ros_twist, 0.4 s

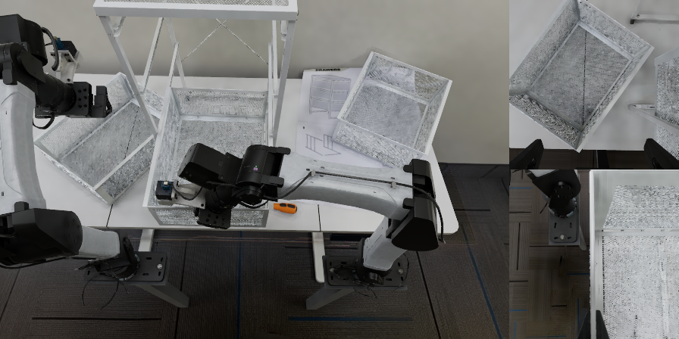R 77 102 207, 3 51 -86, 100 -1 2, 4. L 278 360 303, 46 1 -89, 3 -100 1, 95. Camera -166 -11 828, 50 -1 -87, 2 -100 2

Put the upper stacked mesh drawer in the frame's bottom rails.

right_twist: {linear: {x: 0.112, y: -0.006, z: 0.000}, angular: {x: 0.00, y: 0.00, z: 0.01}}
right_gripper: {position: 0.000}
left_twist: {linear: {x: 0.000, y: 0.000, z: 0.000}, angular: {x: 0.00, y: 0.00, z: 0.00}}
left_gripper: {position: 0.095}
